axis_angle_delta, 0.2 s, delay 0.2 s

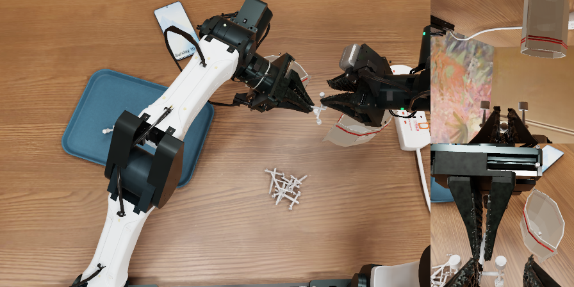R 350 -179 225, 33 72 -61, 91 -42 0, 28. L 346 -141 183, -39 -83 -41, 91 -41 -4, 4. Camera 30 40 900, 32 -1 -95, -3 -100 0

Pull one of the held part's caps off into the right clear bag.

right position: 0.4 1.0 -1.2; rotation: 0.06 0.90 -0.44 1.2; gripper: 2.8
left position: 0.0 0.0 0.0; gripper: 0.0
